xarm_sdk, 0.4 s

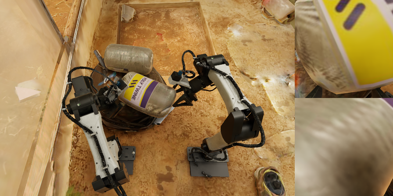R 184 -44 263, -27 78 -56, 95 15 -26, 71. L 162 187 286, 53 -45 -72, -74 -66 -13, 63. Camera -195 48 957, 48 3 -88, 2 -100 -2
right.set_servo_cartesian([183.7, -44.0, 262.9, -154.9, -52.0, 78.4])
right.set_gripper_position(645)
left.set_servo_cartesian([162.4, 186.9, 285.9, -169.4, -42.9, -55.4])
left.set_gripper_position(573)

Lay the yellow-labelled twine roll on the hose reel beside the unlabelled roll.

right.set_servo_cartesian([233.9, 15.9, 287.0, -165.7, -63.2, 94.3])
right.set_gripper_position(639)
left.set_servo_cartesian([169.0, 200.1, 282.4, -173.6, -48.7, -50.3])
left.set_gripper_position(569)
